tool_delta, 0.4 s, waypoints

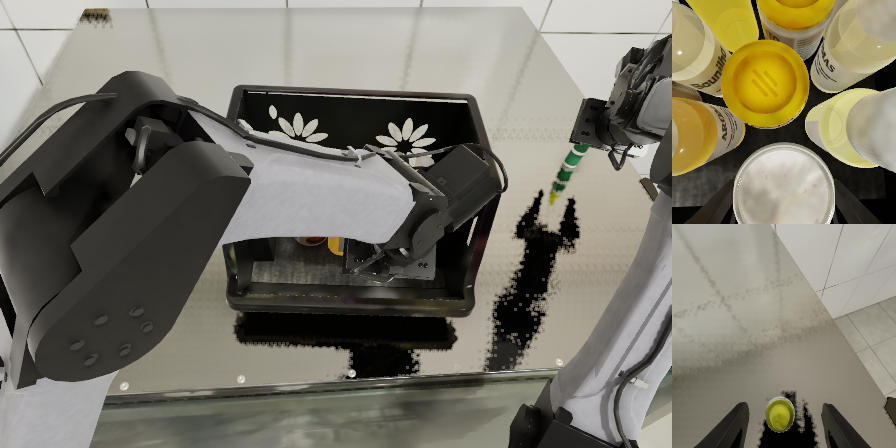R 453 473 618, 23 65 73, 95 1 -31, 52. L 91 512 379, 2 87 49, 100 1 -5, 64. Camera 556, 4 76 64, 100 -5 0

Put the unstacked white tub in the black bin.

R496496507500499499501 L501498504499500500459
